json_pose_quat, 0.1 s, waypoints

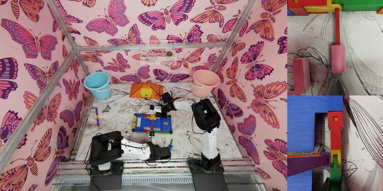R 360 -32 19, 4 54 -84, 100 -8 0, 14. L 118 24 19, 51 -5 -86, -10 -99 0, 0. Camera -118 65 872, 63 0 -78, -2 -100 -2
{"right": {"position": [0.360, -0.032, 0.019], "rotation": [0.191, -0.704, -0.652, -0.207], "gripper": 0.014}, "left": {"position": [0.118, 0.024, 0.019], "rotation": [0.015, 0.963, -0.048, 0.265], "gripper": 0.000}}

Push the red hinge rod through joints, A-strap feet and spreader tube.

{"right": {"rotation": [0.190, -0.705, -0.651, -0.208], "gripper": 0.008}, "left": {"position": [0.130, 0.022, 0.019], "rotation": [0.015, 0.963, -0.046, 0.266]}}
